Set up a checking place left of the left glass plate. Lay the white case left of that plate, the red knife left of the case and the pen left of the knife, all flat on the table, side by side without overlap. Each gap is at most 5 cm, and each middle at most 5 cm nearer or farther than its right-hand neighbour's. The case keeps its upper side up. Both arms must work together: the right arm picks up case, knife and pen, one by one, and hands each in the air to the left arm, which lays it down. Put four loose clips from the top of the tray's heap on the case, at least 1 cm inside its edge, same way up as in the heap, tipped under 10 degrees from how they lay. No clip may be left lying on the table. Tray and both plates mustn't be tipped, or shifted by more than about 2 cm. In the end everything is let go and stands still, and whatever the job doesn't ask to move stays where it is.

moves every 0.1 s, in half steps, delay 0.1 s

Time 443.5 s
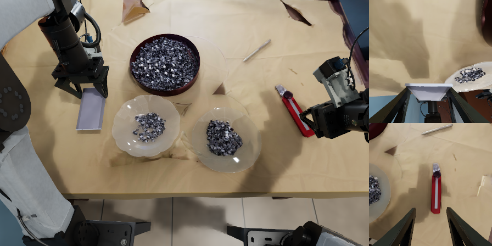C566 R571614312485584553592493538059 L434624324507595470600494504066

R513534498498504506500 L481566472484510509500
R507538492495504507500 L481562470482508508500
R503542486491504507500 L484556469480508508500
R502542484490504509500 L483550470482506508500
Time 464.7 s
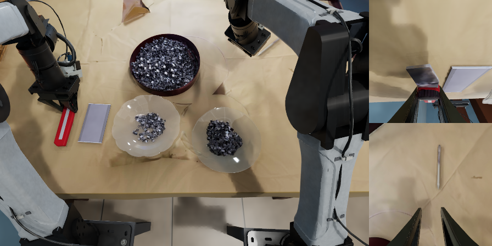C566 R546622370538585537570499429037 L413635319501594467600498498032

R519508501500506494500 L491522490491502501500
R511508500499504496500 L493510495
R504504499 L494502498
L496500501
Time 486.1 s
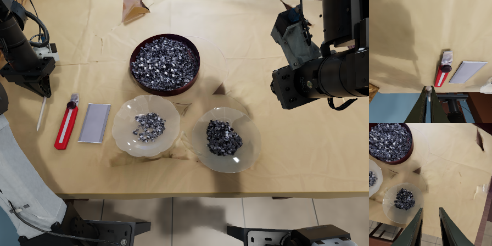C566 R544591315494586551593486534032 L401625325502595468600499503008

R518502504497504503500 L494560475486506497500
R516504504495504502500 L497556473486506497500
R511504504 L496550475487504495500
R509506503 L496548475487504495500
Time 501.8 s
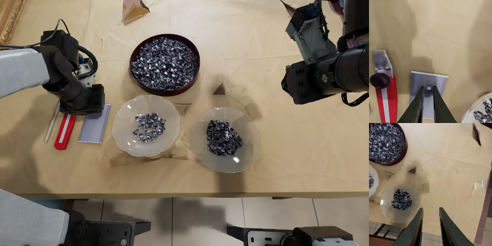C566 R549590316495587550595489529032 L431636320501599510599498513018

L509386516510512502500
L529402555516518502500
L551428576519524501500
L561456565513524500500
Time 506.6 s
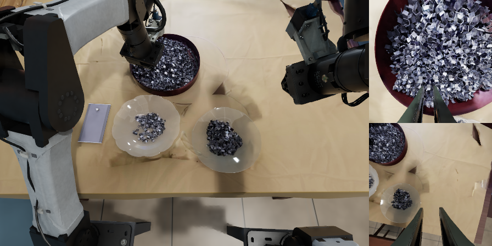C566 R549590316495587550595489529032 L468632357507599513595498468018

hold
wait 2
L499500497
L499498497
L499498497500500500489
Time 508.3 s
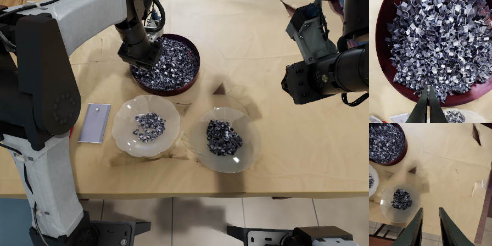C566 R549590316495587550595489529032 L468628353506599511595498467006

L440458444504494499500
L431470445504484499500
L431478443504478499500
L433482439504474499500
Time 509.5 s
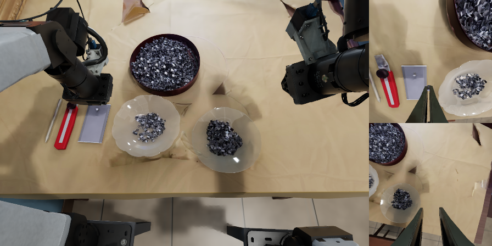C566 R549590316495587550595489529032 L439625321504599513600496500006

L440510448503472503500
L459520472503480503500
L476524491503488503500
L484528498501492503500
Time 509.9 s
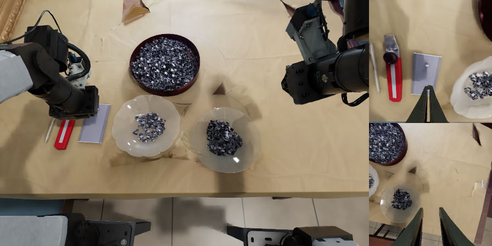C566 R549590316495587550595489529032 L432628316502599516599496511006

L486530497499494504500
L486532493495494502500
L486530491495494502500
L486528493495494502500
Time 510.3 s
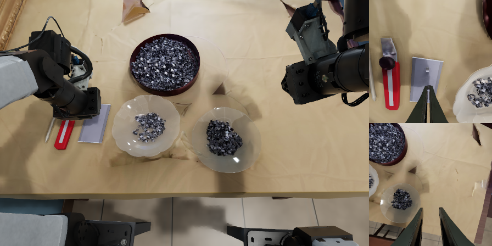C566 R549590316495587550595489529032 L432631317502599517599496511006

L486526493495494502500
L486526493495494502500
L486524491497494503500
L487518489497494503500
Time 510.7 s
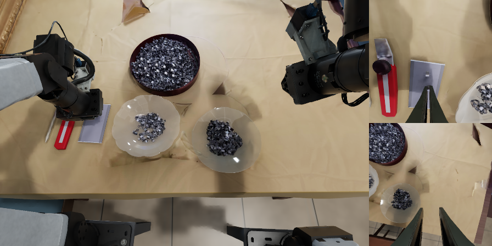C566 R549590316495587550595489529032 L432634318502599517599496511006

L485514488497494503500
L487510489497494503500
L487510489495494502500
L485510488495494502500
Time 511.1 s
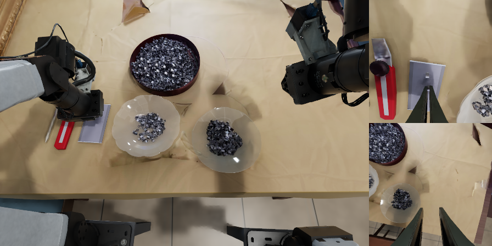C566 R549590316495587550595489529032 L432635318502599517599496511006

L487510489495494502500
L489506490497494503500
L492504493
L495502496
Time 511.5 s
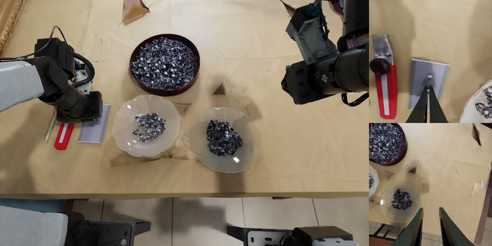C566 R549590316495587550595489529032 L431636317501599515599497513006

hold
hold
hold
hold
L500500500500500500514
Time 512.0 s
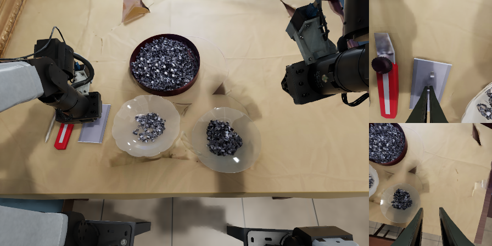C566 R549590316495587550595489529032 L430636316500599515599498514006

L500500500500500500514
L501500498500500500507
hold
hold
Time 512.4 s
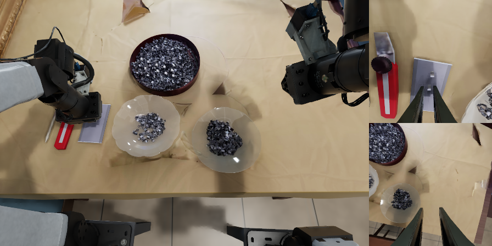C566 R549590316495587550595489529032 L430636316500599515599498514018

hold
L502472488
L503446475
L510412497504508499500
L516388531513516500500
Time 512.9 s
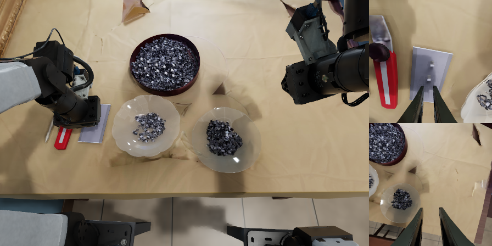C566 R549590316495587550595489529032 L431634311501600509599498515018

L537410569516522502500
L558438581517524500500
L572466576511526500500
L552484551504518499500
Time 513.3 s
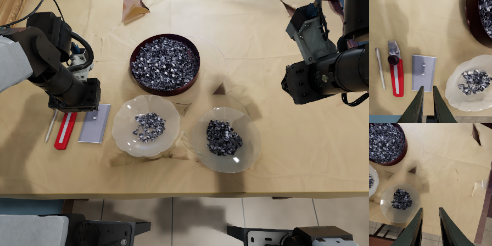C566 R549590316495587550595489529032 L436622318501599513600498506018

L552488549504516499500
L560484558507516498500
L574482572507520498500
L557484555504514499500
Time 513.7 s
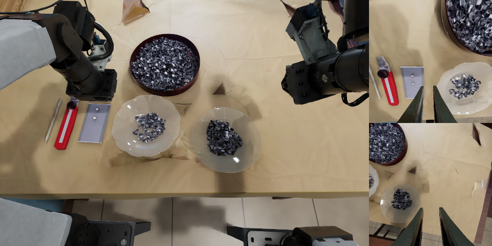C566 R549590316495587550595489529032 L445623326502599513600498497018

L557484553504514499500
L562484557504516499500
L575484568507520498500
L558488551505514498500
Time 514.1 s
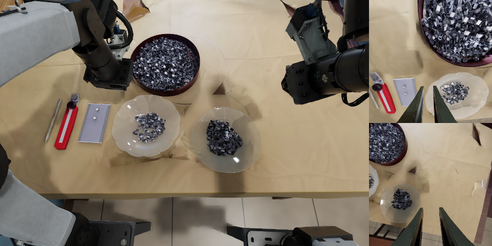C566 R549590316495587550595489529032 L453622333503599512599498489018

L558486551505514498500
L563486555504516499500
L573486561505520498500
L564488551505518498500
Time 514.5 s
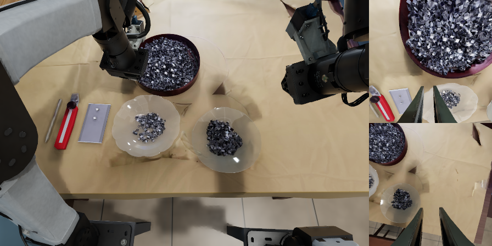C566 R549590316495587550595489529032 L462622341504599512598498482018

L548496543505516498500
L540502536505516498500
L538506531503516499500
L536506528503516497500
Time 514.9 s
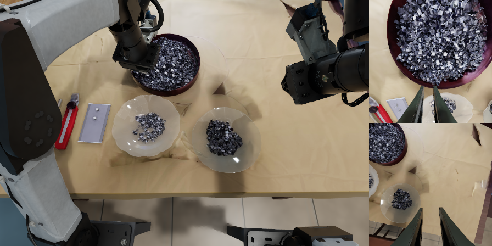C566 R549590316495587550595489529032 L468624347505599512597498476018

L533502525505516498500
L532498522505514498500
L533498525506514496500
L535498528506514496500
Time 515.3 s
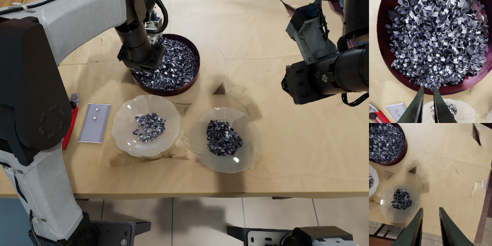C566 R549590316495587550595489529032 L469626349505599511596499473018

L533500527506514496500
L532496522506512496500
L530492517506510496500
L526488516506510496500
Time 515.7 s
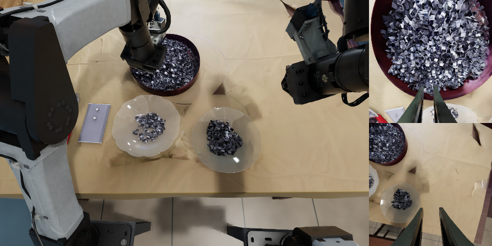C566 R549590316495587550595489529032 L470628350504599511596499471018

L525488518506508496500
L524488517506508496500
L524490515506508496500
L520494509503506497500
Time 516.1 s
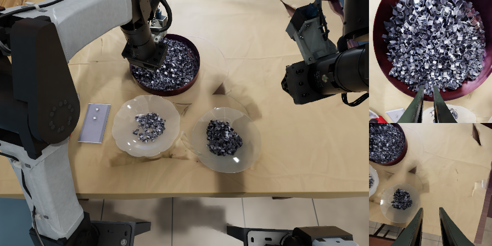C566 R549590316495587550595489529032 L472627352505599513595499469018

L515496506501504496500
L508498503
hold
hold
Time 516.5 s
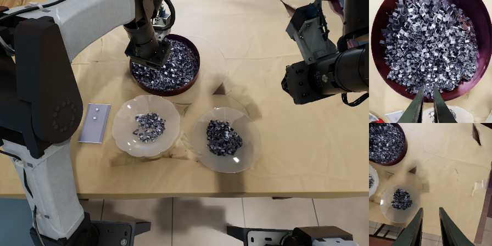C566 R549590316495587550595489529032 L473626352506599513594498467018

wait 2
L501508504
L500516506
L502520507500502500500
L499516502
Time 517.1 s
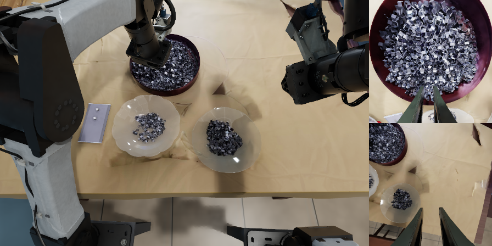C566 R549590316495587550595489529032 L474627353507599513594498467018

L499516502
L499516502
L499522502
L498520499
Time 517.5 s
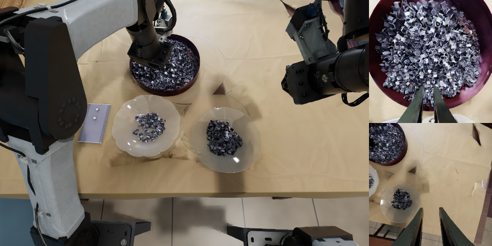C566 R549590316495587550595489529032 L474629354507599514594498466019

L499514497
L497508497
L497508497
L498506495
L497506497
L497506497
L498506495
L498506495
L498506495
L498506495
L498506495
L498506495
L498504495
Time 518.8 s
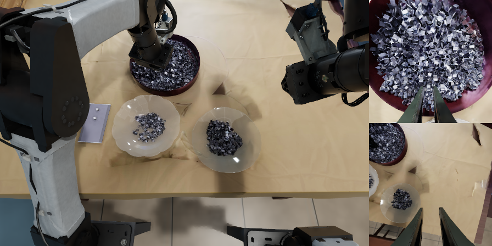C566 R549590316495587550595489529032 L475631355507599514594498466019

hold
hold
hold
hold
L500498500502500501488
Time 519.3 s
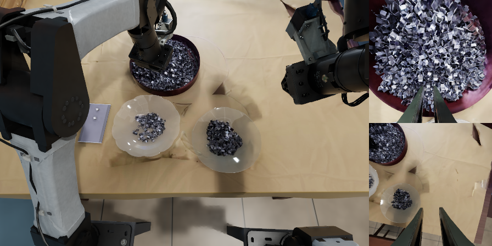C566 R549590316495587550595489529032 L474632354507599513594498466019

L499498502502500501488
hold
L499496502
L499496502
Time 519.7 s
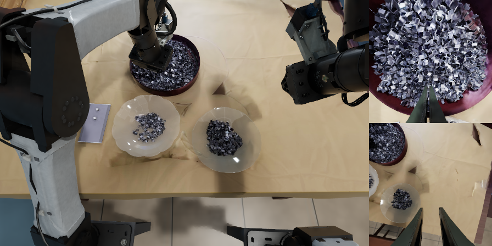C566 R549590316495587550595489529032 L474632354507599513594498466005

L499496502
L498478495
L497460486
L489444477
L483428470
L466428464507496498500
L451440452507492498500
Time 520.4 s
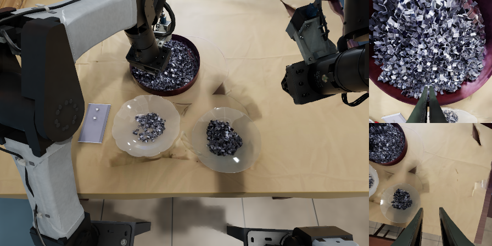C566 R549590316495587550595489529032 L473628349506599510594498466005

L435456444507490498500
L447466466507490498500
L449472464507486498500
L447476459507482498500
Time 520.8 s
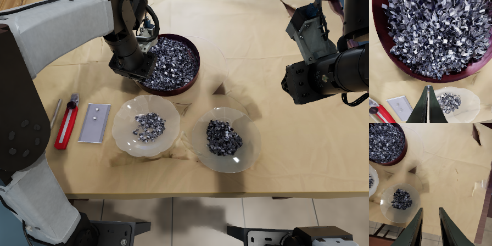C566 R549590316495587550595489529032 L465625341506599511595498470005

L435478444505476498500
L449474464507478498500
L449474464509476499500
L447480459509474499500
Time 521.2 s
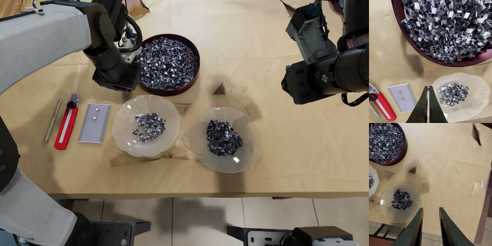C566 R549590316495587550595489529032 L456625332505599511598497479005

L433484445506470500500
L447480464506474500500
L448482462506474500500
L444486456506474500500
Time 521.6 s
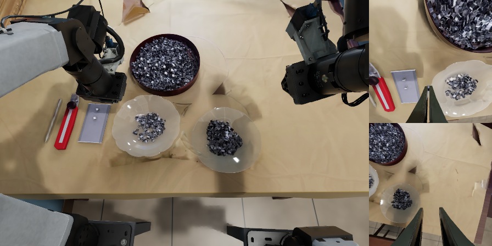C566 R549590316495587550595489529032 L448625324504599512599497490005

L431486445506470502500
L447482464508476503500
L449490464508476503500
L445500459506474502500
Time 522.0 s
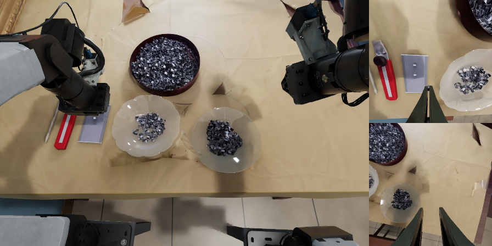C566 R549590316495587550595489529032 L439625315503599512600497503005

L439504450504472501500
L456496469506480502500
L476508491506490502500
L486518508506494502500
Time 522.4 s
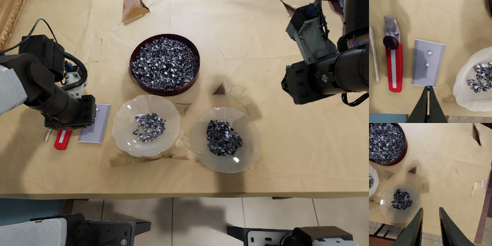C566 R549590316495587550595489529032 L432627308501599513599497514005

L490528505
L490530503
L490530498
L490522498
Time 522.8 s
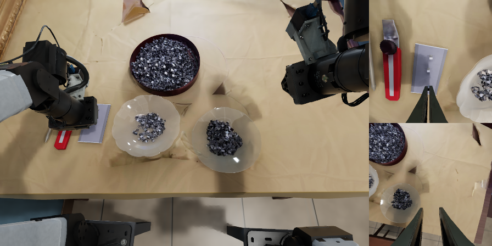C566 R549590316495587550595489529032 L431632310501599516599497514005

L490520498
L491518501
L491520501
L492518499
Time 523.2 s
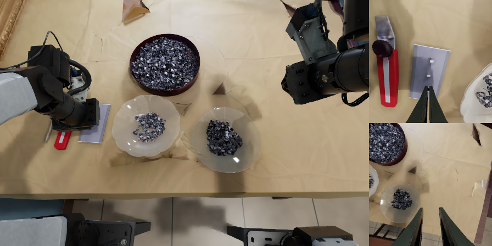C566 R549590316495587550595489529032 L431634311501599516599497514005

L491514497
L491508497
L492504497
L492502497
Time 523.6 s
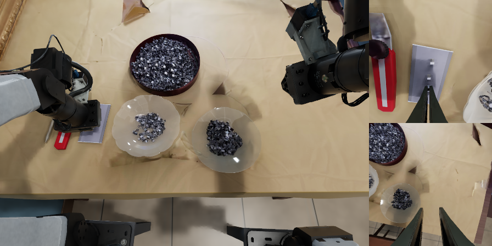C566 R549590316495587550595489529032 L431636311501599515599497514005

L492502497
L492502499
L492502497
L494502498
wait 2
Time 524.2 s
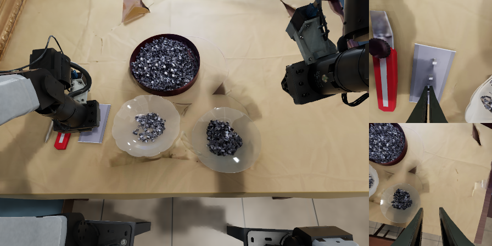C566 R549590316495587550595489529032 L430636310501599515599497515005

hold
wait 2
L500500500500500500514
L500500500500500500514
L500500500500500500508
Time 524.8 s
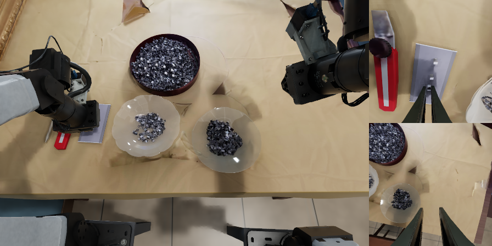C566 R549590316495587550595489529032 L430636310500599515599498516014

hold
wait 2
L503476486
L504452472
L509418488504506501500
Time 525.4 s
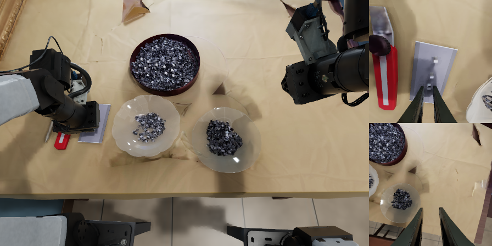C566 R549590316495587550595489529032 L430635307501599510599498516018

L510390519510514502500
L531408556515520501500
L551434576516522502500
L568462570511524500500
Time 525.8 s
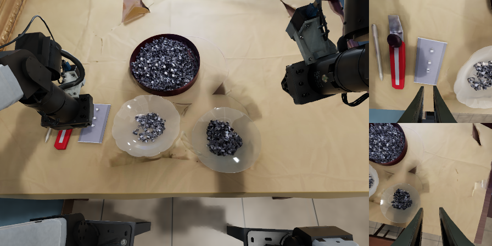C566 R549590316495587550595489529032 L434623311501599513599498510018

L571480562504520499500
L572484560504518499500
L574480565504518499500
L575480568504518499500
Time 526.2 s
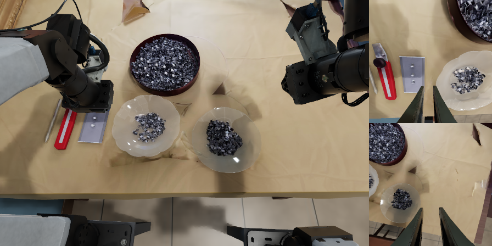C566 R549590316495587550595489529032 L443623318502599513600498500018

L575480568504518499500
L577482564504516499500
L577480564504518499500
L577480562504518499500
